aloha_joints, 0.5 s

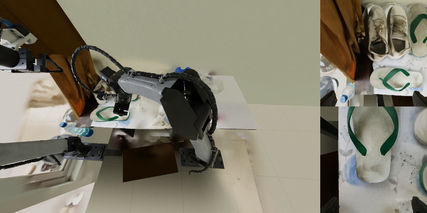R joints 58 121 102 -51 -13 -31, 229 123 110, -1 40 -92, 100 2 -1, 92. L joints 13 77 99 -83 5 10, 276 360 323, 49 2 -87, 3 -100 0, 93. Camera -4 -113 553, 49 5 -87, 5 -100 -3
[0.233, 1.338, 1.724, -1.452, 0.095, 0.178, 1.00, 1.009, 2.117, 1.786, -0.896, -0.229, -0.542, 0.99]

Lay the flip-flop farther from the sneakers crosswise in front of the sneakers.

done
